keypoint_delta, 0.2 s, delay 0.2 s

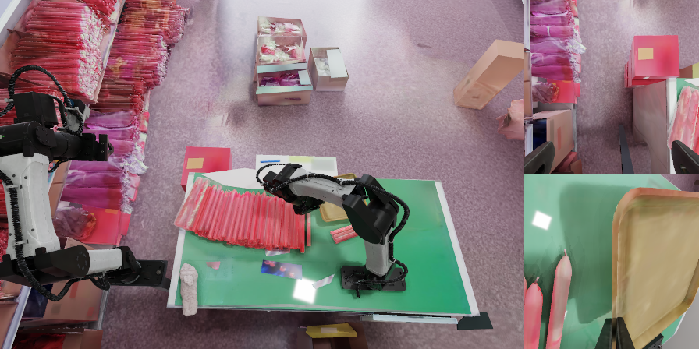R 198 899 350, 57 81 13, 79 -59 18, 4. L -453 652 412, -1 88 48, 100 2 -1, 94. Camera 967, 1 89 46, 100 -1 0

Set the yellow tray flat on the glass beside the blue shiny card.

R503494498506497501498502500
